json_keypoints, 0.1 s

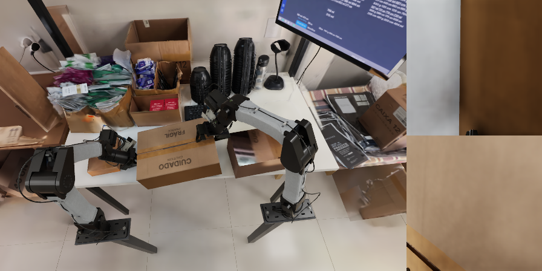R 294 -76 160, 0 45 -89, 25 -87 -43, 92. L 282 232 33, 4 -72 -70, 10 -69 72, 0. Camera -179 -32 907, 55 -3 -83, -10 -99 -3
{"right": {"points": [293.3, -130.2, 267.3, 279.6, -27.9, 184.3, 308.0, -125.0, 135.8]}, "left": {"points": [276.8, 317.4, 116.5, 283.1, 224.6, 40.0, 281.0, 238.4, 25.7]}}

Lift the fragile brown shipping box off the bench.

{"right": {"points": [253.6, -118.9, 306.7, 230.7, -10.1, 234.8, 276.0, -95.7, 178.3]}, "left": {"points": [261.3, 298.2, 129.0, 265.5, 192.6, 71.3, 264.5, 203.5, 54.6]}}
